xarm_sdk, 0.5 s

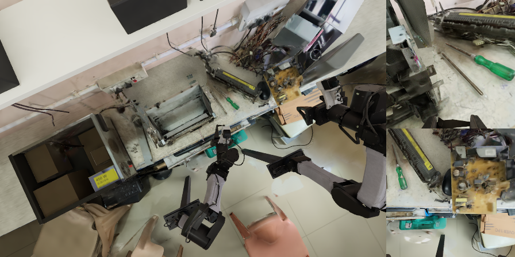R 276 -358 326, 51 -3 -86, -2 -100 2, 92. L 337 -57 92, 84 -39 -37, -45 -89 -6, 31. Camera 355 87 959, 4 -2 -100, -44 -90 0
right.set_servo_cartesian([275.6, -358.2, 326.1, 178.4, -30.7, -0.1])
right.set_gripper_position(850)
left.set_servo_cartesian([337.3, -57.2, 92.4, -170.2, -68.0, -35.6])
left.set_gripper_position(289)

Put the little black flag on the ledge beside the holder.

right.set_servo_cartesian([275.6, -358.1, 326.3, 178.4, -30.7, -0.1])
left.set_servo_cartesian([342.9, -16.6, 117.1, -173.0, -72.6, -14.8])
left.set_gripper_position(267)
